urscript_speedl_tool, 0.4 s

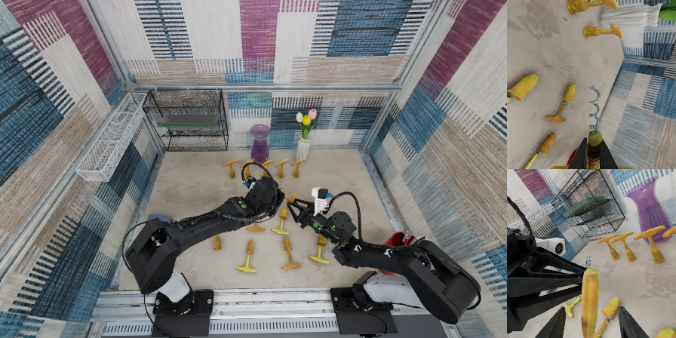R 138 690 399, -71 2 71, 60 55 58, 45. L 99 684 428, 57 56 60, 39 -83 40, 10. Camera 883, -1 78 63, 100 1 0

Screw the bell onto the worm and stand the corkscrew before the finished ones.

speedl(in_tool([0.000, -0.001, 0.000, 0.01, 0.00, 0.00]), a=5) # right
rq_move(255) # right
speedl(in_tool([-0.016, -0.002, 0.000, 0.00, -0.04, 0.02]), a=5) # left
rq_move(255) # left
